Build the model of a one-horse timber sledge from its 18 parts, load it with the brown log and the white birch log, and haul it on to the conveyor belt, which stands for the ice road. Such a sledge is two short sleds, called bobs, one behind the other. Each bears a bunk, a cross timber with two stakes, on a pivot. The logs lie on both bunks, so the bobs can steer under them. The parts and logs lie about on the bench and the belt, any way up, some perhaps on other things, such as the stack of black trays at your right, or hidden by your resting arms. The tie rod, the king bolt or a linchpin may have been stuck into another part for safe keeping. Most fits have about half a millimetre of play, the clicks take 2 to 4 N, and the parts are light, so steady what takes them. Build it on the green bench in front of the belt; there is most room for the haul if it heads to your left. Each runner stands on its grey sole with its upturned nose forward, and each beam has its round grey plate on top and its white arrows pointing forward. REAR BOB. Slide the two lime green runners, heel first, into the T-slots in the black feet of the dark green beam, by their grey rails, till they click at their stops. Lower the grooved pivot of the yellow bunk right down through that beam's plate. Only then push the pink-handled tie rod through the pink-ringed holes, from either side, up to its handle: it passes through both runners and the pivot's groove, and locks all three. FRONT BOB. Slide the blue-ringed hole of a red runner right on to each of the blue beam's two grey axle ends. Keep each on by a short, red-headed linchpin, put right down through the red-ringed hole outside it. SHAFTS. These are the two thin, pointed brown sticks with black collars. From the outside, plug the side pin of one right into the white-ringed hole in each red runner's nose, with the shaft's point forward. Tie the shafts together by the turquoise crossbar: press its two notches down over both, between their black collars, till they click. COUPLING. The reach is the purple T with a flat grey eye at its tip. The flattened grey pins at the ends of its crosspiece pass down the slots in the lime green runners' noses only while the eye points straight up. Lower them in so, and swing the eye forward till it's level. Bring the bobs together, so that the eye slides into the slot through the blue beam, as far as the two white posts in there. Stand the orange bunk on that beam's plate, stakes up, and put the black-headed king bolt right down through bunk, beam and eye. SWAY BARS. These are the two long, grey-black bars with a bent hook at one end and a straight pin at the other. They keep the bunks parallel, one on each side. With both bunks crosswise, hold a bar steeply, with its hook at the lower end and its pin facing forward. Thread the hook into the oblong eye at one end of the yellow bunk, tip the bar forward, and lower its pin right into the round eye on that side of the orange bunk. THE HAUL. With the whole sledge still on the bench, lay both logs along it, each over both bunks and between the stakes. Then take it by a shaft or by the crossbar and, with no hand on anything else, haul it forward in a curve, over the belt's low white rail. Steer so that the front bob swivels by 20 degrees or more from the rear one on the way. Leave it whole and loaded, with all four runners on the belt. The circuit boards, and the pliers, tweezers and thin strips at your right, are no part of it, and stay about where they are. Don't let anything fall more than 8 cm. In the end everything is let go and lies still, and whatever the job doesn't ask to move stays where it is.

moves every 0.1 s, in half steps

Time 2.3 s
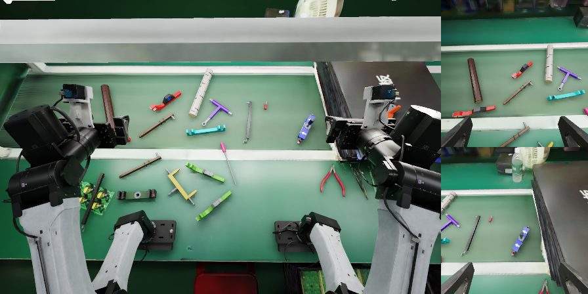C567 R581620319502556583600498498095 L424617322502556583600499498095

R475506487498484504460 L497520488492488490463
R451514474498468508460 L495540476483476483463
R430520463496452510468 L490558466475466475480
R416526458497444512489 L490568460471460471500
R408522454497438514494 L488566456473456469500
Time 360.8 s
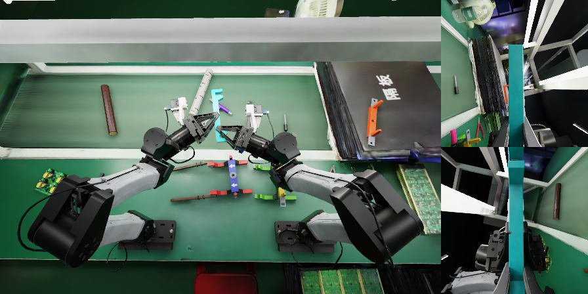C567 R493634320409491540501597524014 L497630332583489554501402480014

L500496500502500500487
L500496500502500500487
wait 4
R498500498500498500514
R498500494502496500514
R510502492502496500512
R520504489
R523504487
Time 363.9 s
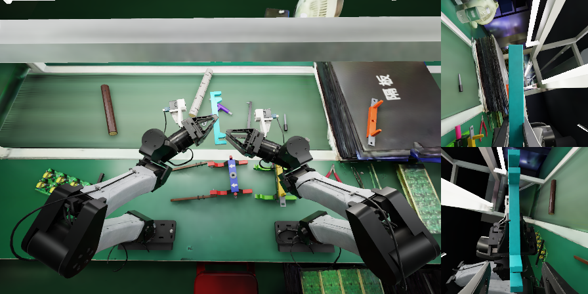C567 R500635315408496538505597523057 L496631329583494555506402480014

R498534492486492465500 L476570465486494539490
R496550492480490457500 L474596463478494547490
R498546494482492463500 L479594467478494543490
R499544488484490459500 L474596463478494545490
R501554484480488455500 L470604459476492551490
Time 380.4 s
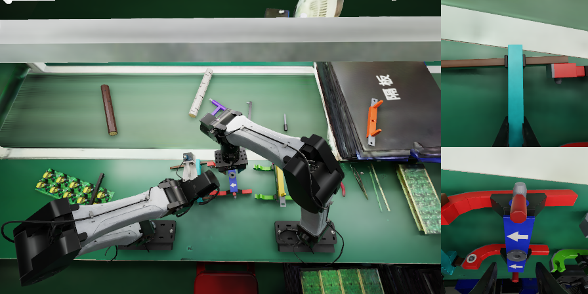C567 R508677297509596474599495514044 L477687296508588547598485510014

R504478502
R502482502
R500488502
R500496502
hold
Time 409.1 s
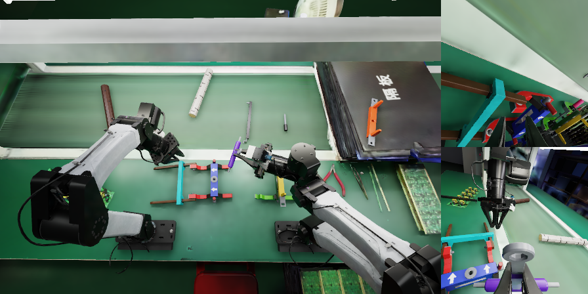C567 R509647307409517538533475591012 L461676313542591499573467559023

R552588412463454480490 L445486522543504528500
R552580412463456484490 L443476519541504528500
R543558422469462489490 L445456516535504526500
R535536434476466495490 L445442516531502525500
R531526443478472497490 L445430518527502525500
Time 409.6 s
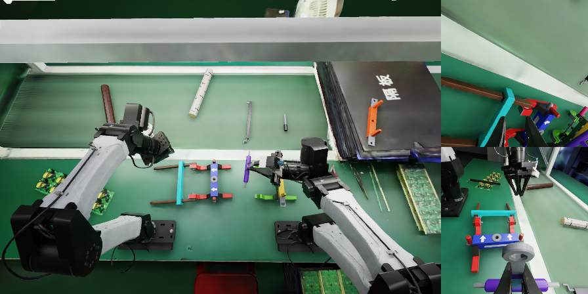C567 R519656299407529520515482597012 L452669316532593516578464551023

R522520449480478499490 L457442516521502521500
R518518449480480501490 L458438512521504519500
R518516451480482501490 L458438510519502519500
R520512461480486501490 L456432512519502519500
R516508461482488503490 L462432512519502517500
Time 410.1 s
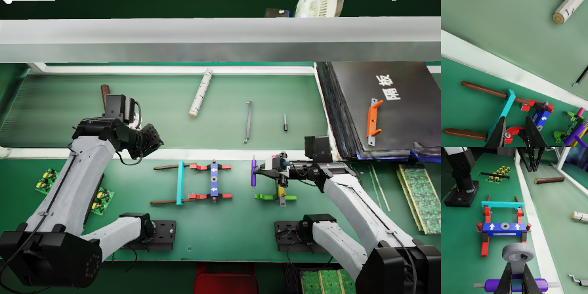C567 R523659297407534513508485599012 L447658318526593524581465547023

R519508467482488505490 L472458507515502515500
R521508475482490505490 L480480501509500512500
R519506483482492505490 L486490501506500510500
R511508475482492507490 L488490505508500508500
R505508470480494507490 L488490507508500508500
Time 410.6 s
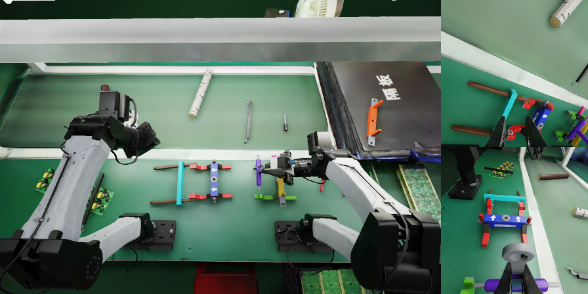C567 R528662298407536508503485599012 L445654318524594526583467545023

R503512468476496507490 L488488509510498508500
R501512470474498507490 L490490508510498508500
R501514472474500507490 L492492508508498506500
R501512474474500507490 L496496508
R501508474474502507490 L500500508
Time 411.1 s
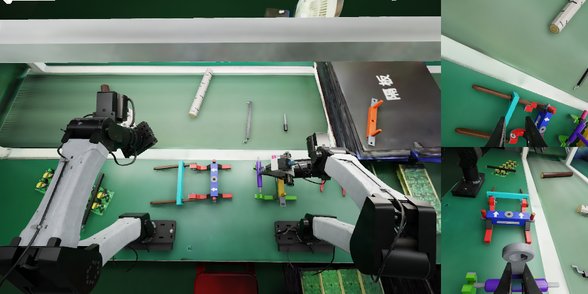C567 R529665297407536506501486599012 L443652318520593530584468544023

R499504472474502507490 L502502504
R497500472476502507490 L502502502
R497500472476500507490
R497500472476500507490
R497500472476502507490 L502504500
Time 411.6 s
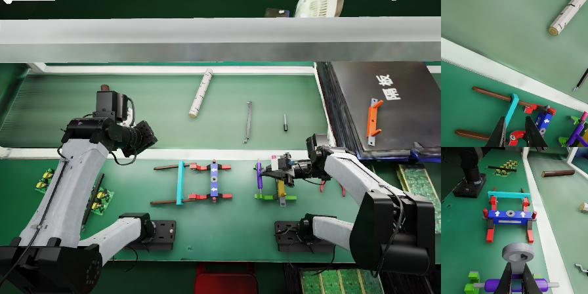C567 R529665296407536505502490599012 L443652319520593531584468544023

R497498476480502507490
R497496482486502507490
R498496490492500504490
R498498496
hold
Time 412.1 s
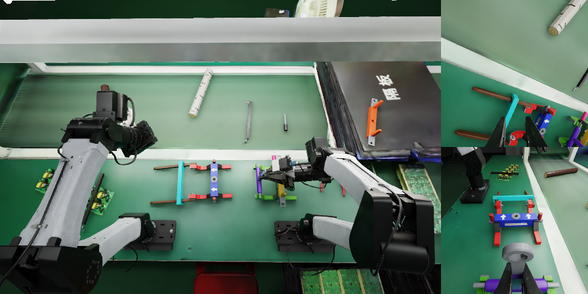C567 R528665293406533503502497600012 L443652319520593531584468544023

hold
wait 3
R498506500
R496510500
R496510500
R498506504
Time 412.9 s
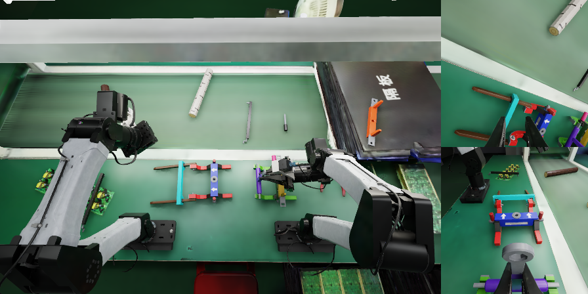C567 R528666293406533503503497600012 L443652319520593530584468545023

R498502504
R498500504
hold
hold
hold
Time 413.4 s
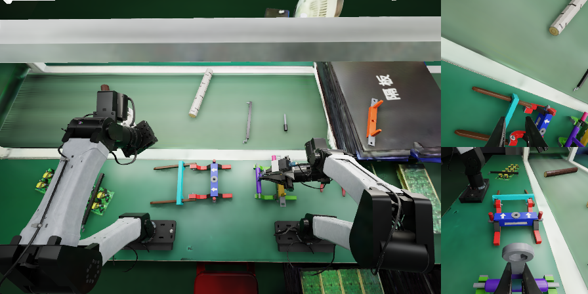C567 R528666293406533504503497600012 L443652319520593530584468545023

hold
hold
hold
R498502500
R498504500
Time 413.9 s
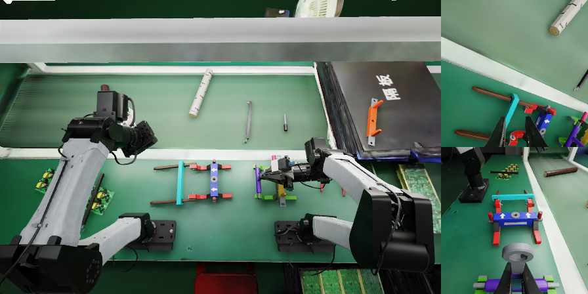C567 R528666294406533504503497600012 L443653319520593530584468545023

R498506500
R500506500
R500510498
R500512498
R500512496
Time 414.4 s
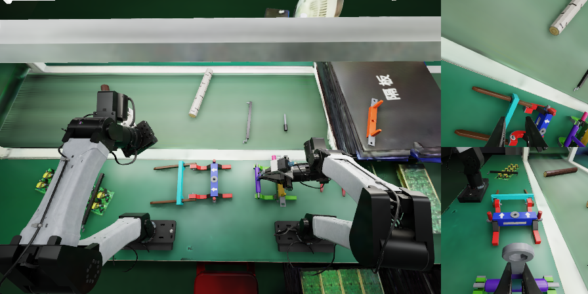C567 R528667294406533504503497600012 L443653319520593530584468545023

R500512496
R500510496
R500508498
R500506498
R500506498
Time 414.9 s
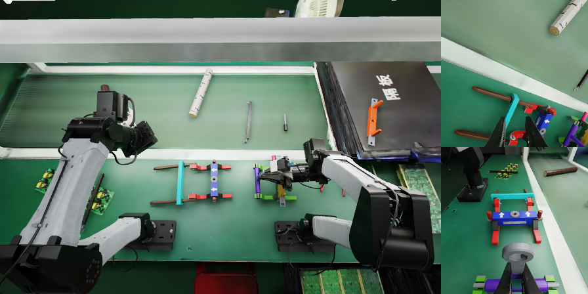C567 R528668294406533504503496600012 L443653319520593530584468545023

R502506496
R502506496
R502504498
hold
hold
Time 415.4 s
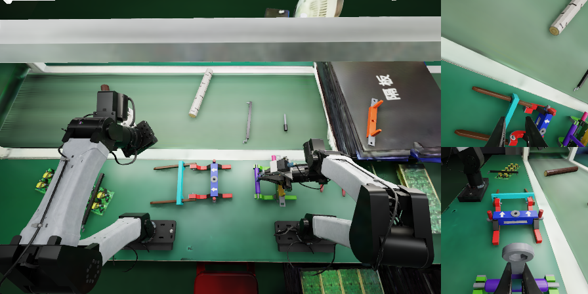C567 R528668294406533504503497600012 L443653319520593530584468545023

hold
hold
R500508500500500496490
R500514502
R500514504
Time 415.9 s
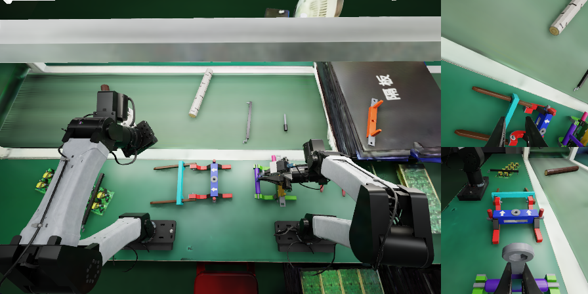C567 R528669293406533504503496600012 L443653319520593530584468545023

R500516502
R502518500500500496490
R502518498498500494490
R500512500
R500510500
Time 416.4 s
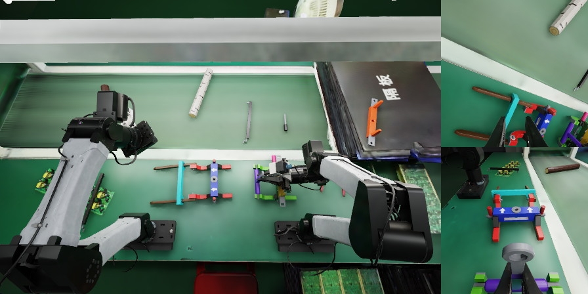C567 R528671293406534503502497600012 L443653319520593530584468545023

R500506502500500498490
R500500502
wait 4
R496510506495504482490
R494518508492506466490
R490522508492508452490
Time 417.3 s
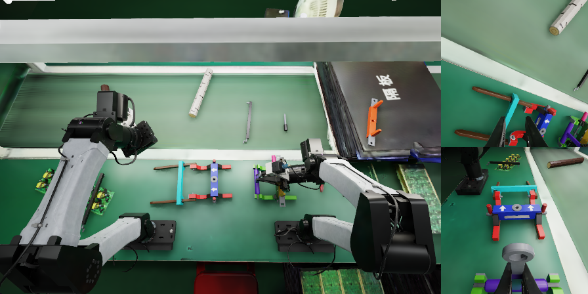C567 R526671293409541503501497600011 L443653319520593530584468545023

R492524510492510448490
R492526510492512446490
R495526514494514444490
R497524514496514444490
R499524516498516444490
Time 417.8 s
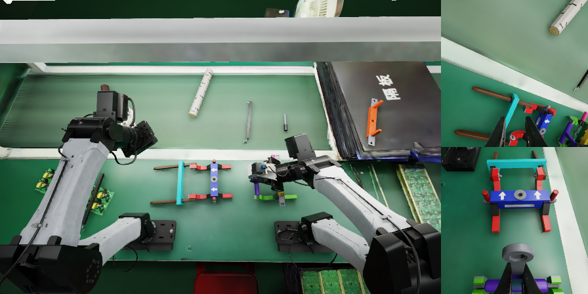C567 R522674292425566501499497600012 L443653319520593530584468545023

R499524516498514444490
R501524516498514444490
R501524516500514444490
R499524516500514446490
R499524514502512446490
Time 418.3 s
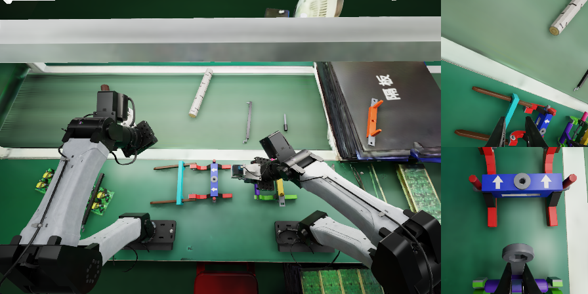C567 R518677292449586501498497600012 L443653319520593530584468545023

R499522514502512446490
R501522514502510448490
R501520514502510448490
R501520512502508448490
R499520512504508450490
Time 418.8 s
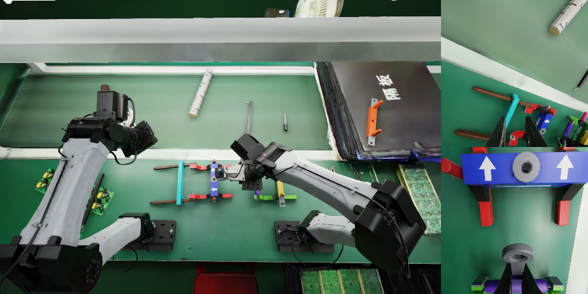C567 R516680292479598500496499600012 L443653319520593530584468545023

R501518512504506450490
R499516512504506452490
R499514512506504452490
R499514512506502452490
R497512512506500454490
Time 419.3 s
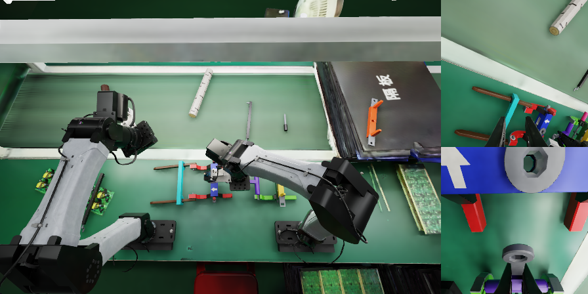C567 R515684293512599500497501600012 L443653319520593530584468545023

R495512512506500456490
R491510512506498466490
R489506513507498476490
R489504513505498484490
R487504513505498488490
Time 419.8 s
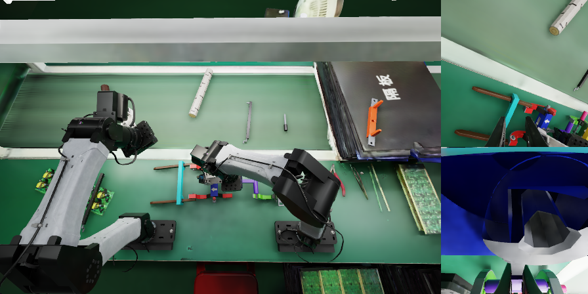C567 R514687293530595500496501600012 L443653319520593530584468545023

R484506511504498490490
R486504509504496492490
R488502509504496496490
R490500508
R490500508
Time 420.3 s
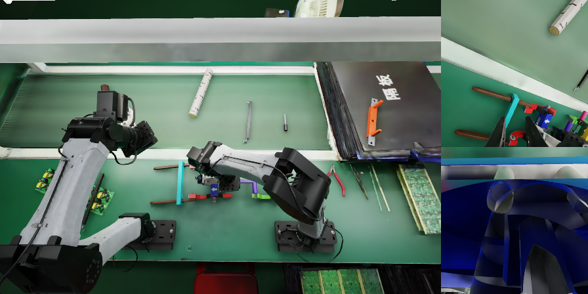C567 R513688293535594501496501600012 L443653319520593530584468545023

R490500508
R490500508
R490500508
R492500506
R494500504
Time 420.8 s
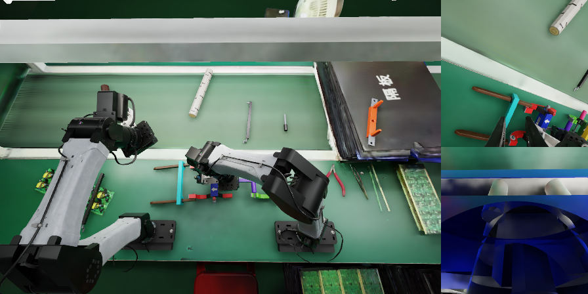C567 R512688294535594502495500600012 L443653319520593530584468545023

R498500504
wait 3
R494500502
R490500500
R486498501
R486498499
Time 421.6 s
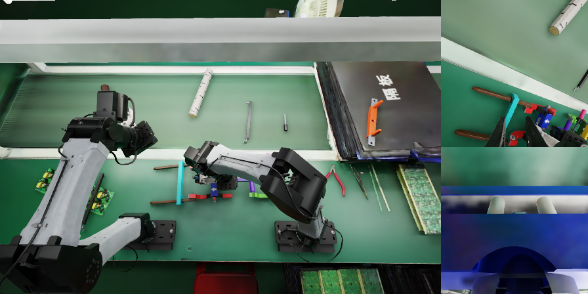C567 R510688295534594503494499600012 L443653319520593530584468545023

R486498497
R486498495
R486500495
R484500495
R490500494498506498490
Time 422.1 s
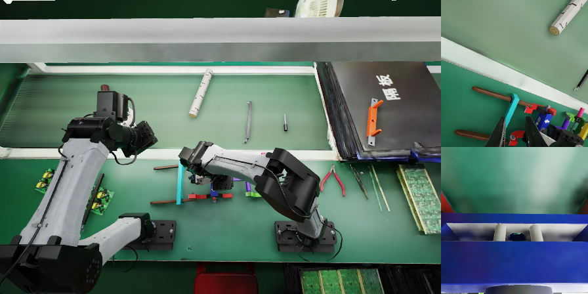C567 R506688295534594504492499600012 L443653319520593530584468545023

R490498494
R490498492498506498490
R490500492
R490500492
R498500490
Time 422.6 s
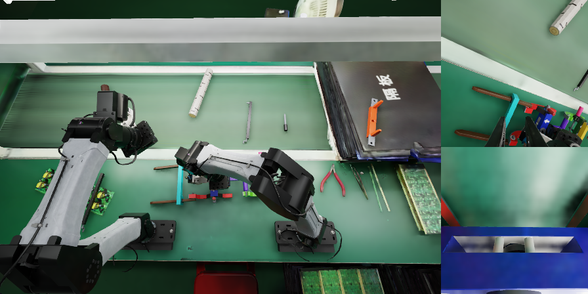C567 R504688296535594504492499600012 L443653319520593530584468545023

R498500492
R498500492
R498498492
R498500492
R498498492
R498500492
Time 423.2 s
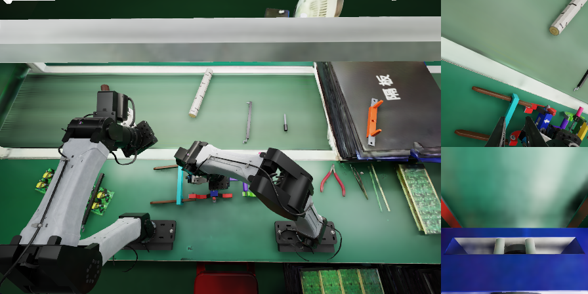C567 R504688295535593504493499600012 L443653319520593530584468545023

R500500494
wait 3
R504498498500500500490
R506498498500498498490
R506498498
R506498498
R506498500
R506498500
R506498500
R506498500
R506498498
R506500498
R506500498
R506498498
R506498500
R504498500
R504498500
R504498500
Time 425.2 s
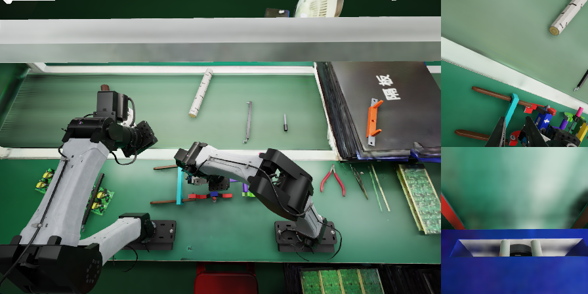C567 R504688294536593503494499600012 L443653319520593530584468545023

R504498500
hold
hold
hold
R506496498498500496515
R514492493498500494515
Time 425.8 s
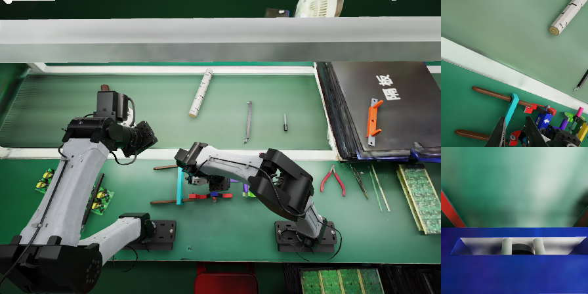C567 R505688294536593503493500600019 L443653319520593530584468545023

R508472494498500494513
R498456496
R480444505502500502500
R464438510504500508500
R472454507504500508500
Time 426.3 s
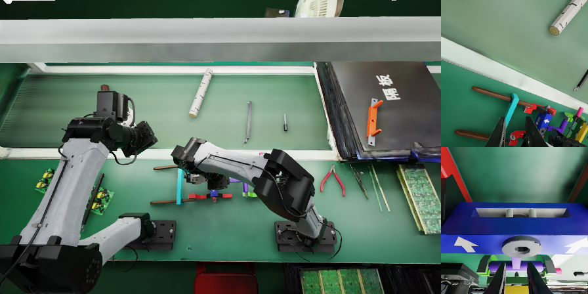C567 R504680294537593503493500600025 L443653319520593530584468545023

R484472501
R494488498
R492494500
R488496501
R488496501
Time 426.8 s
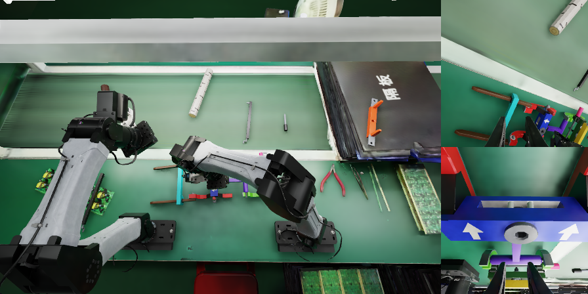C567 R504678294537593503493500600025 L443653319520593530584468545023

R488496503
R490498502
R494500502
hold
hold
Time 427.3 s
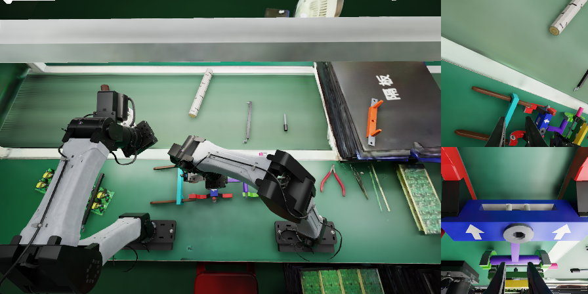C567 R502678295536593503493499600025 L443653319520593530584468545023

hold
R526488497506514504525
R552476496512528509525
R550476496512526509514
R552468500517532513500
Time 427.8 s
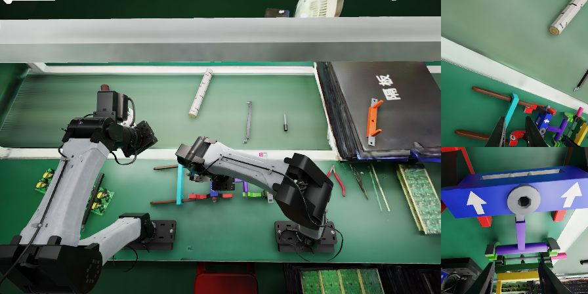C567 R508673292533594504502495600050 L443653319520593530584468545023

R556472503519538515500
R576474497519544513500
R580466498521548515500
R576464501523548517500
R578466499523550515500
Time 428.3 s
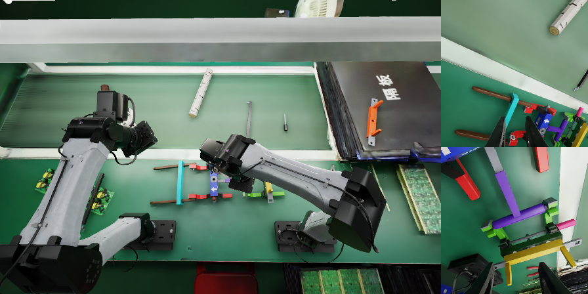C567 R523665290525597508529485594050 L443653319520593530584468545023

R554482502516536509500
R556482503516536507500
R564482505518538507500
R558488503514530503500
R562478507518532505500
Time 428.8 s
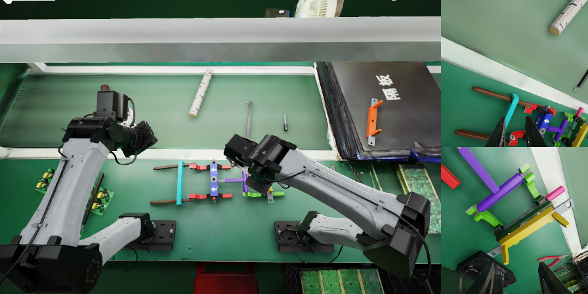C567 R533659289518598512551480584050 L443653319520593530584468545023

R568476509518536505500
R560486509514530501500
R567480511514532503500
R571478515516534503500
R561486513512530503500
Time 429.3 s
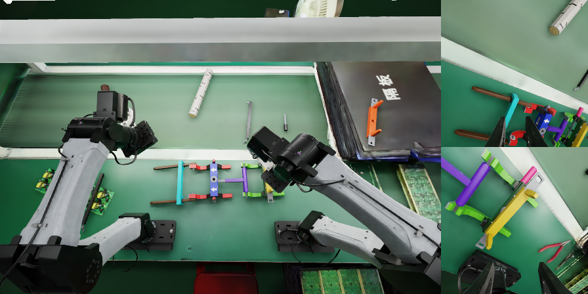C567 R545653290515597518569477568050 L443653319520593530584468545023

R565480515514530503500
R569480519514530505500
R561484519512526503500
R563478521514526505500
R563476525516526505500
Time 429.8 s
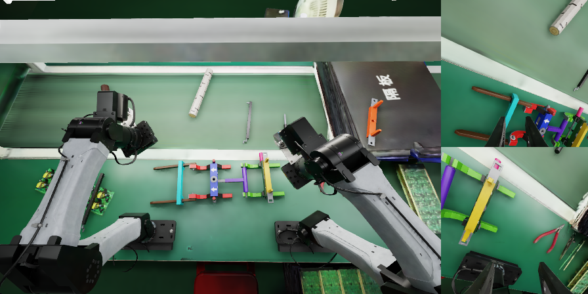C567 R558648292515596522583476550050 L443653319520593530584468545023

R555478528514522505500
R555470532518522507500
R556464536518522509500
R550468536518520509500
R552464538520520509500
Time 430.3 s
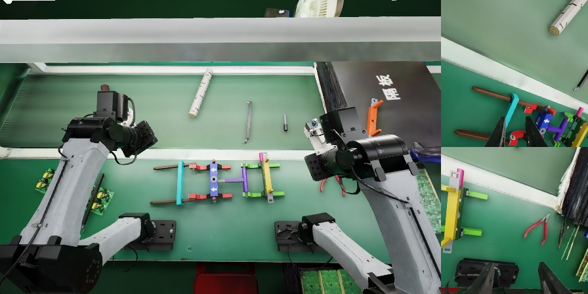C567 R570643294516595525593477528050 L443653319520593530584468545023

R556464542522522509500
R550466542522518509500
R554464546522520509500
R558462547524522509500
R552466546522518507500
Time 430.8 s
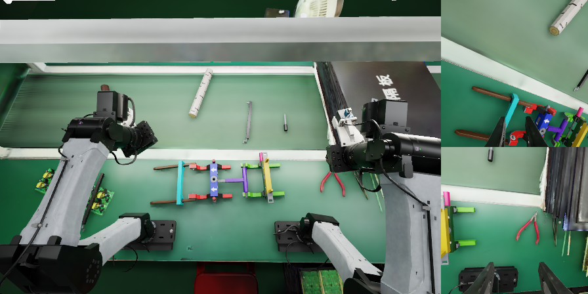C567 R582637297516594531598482506050 L443653319520593530584468545023

R556462548524520507500
R562460549524522509500
R558462547524520507500
R564464551524522507500
R566466553524522507500
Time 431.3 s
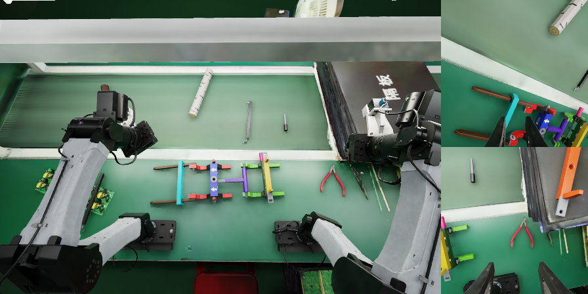C567 R593632301516592536598488487050 L443653319520593530584468545023

R564466551524520505500
R571474557524522503500
R575482563524522503500
R585484570524524505500
R584500578522520503500
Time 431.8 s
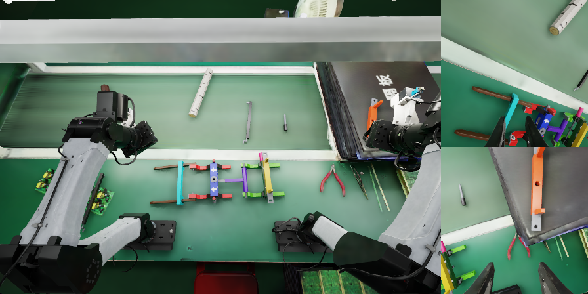C567 R605630308517590539595495471050 L443653319520593530584468545023

R578514583520514499500
R570522581518508497500
R559516567518506495500
R553516560516504493500
R546516554514504493500
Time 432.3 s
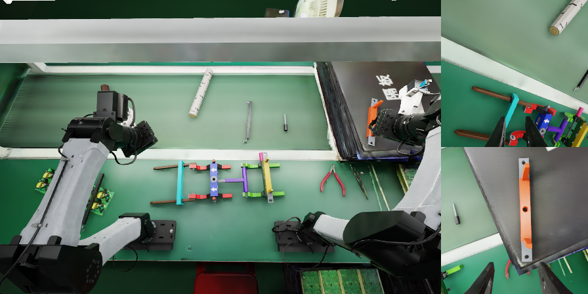C567 R613634318517589543594498466050 L443653319520593530584468545023

R542522550512502495500
R538526546510502496500
R534522541508502496500
R532518535508502496500
R529518533508502496500
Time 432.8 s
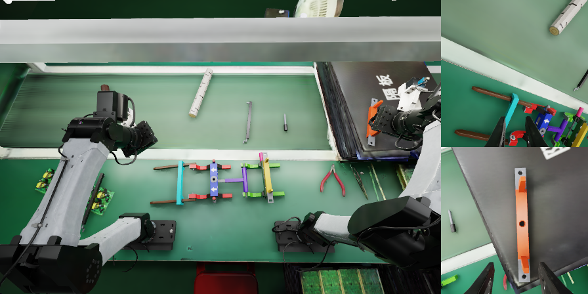C567 R617638323518588543594498466050 L443653319520593530584468545023

R529516531508502496500
R527516531508502496500
R527518529506502496500
R525516525506502496500
R523512521506502496500
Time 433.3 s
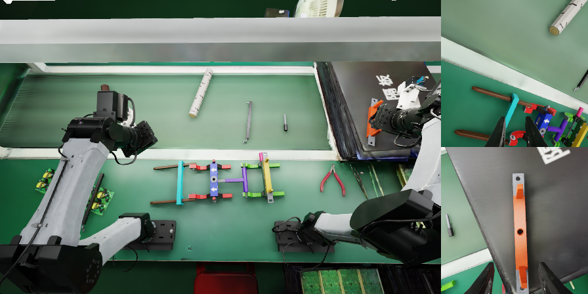C567 R619639325518588544594498465050 L443653319520593530584468545023

R521510519506502496500
R519510517506502496500
R519510515506500496500
R519510515506502496500
R515508513
